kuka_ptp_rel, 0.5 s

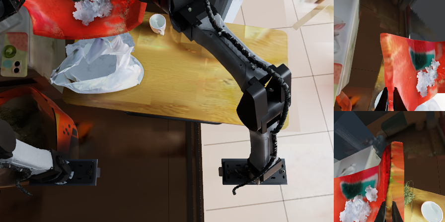R joints 35 122 112 -16 2 36, 520 44 259, 76 48 -45, 22 -83 -51, 9. L joints 18 97 95 -48 25 -10, 447 377 267, 68 -23 -70, 14 -89 43, 9. Camera -2 0 871, 23 -3 -97, 0 -100 3

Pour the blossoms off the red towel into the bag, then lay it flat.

R: PTP_REL {A1 1.04, A2 -5.00, A3 -19.72, A4 24.26, A5 2.35, A6 -3.08}
R: GRIP(0.0)
L: PTP_REL {A1 0.59, A2 -10.53, A3 -20.83, A4 20.67, A5 1.08, A6 -0.44}
L: GRIP(0.0)
